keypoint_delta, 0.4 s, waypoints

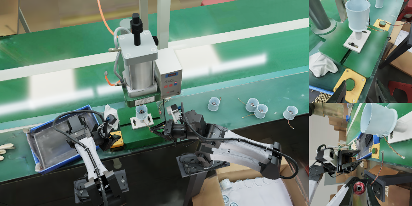R -1 1023 589, -93 29 22, 32 94 13, 18. L -167 1069 597, 61 58 53, 66 0 -75, 43. Camera 1215, 0 82 58, 100 0 0

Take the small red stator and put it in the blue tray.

R500500500506517502494483498 L587483464533441496549448497
